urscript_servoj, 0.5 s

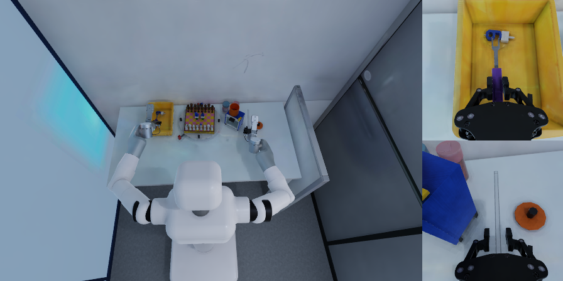R joints 29 38 -36 -82 62 28 -29, 617 -304 49, 82 -5 -58, -6 -100 0, 26. L joints -46 39 42 -74 -72 45 27, 642 326 82, 70 3 -71, 4 -100 -1, 16. Camera -175 -29 1339, 47 -1 -88, 0 -100 1
servoj([0.5029, 0.6655, -0.6340, -1.4314, 1.0777, 0.4905, -0.5006]) # right
rq_move(161) # right
servoj([-0.7975, 0.6847, 0.7287, -1.2878, -1.2487, 0.7911, 0.4762]) # left
rq_move(198) # left

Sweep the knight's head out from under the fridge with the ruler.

rq_move(160) # right
servoj([-0.7945, 0.6638, 0.7691, -1.2027, -1.2017, 0.7221, 0.4063]) # left
rq_move(253) # left
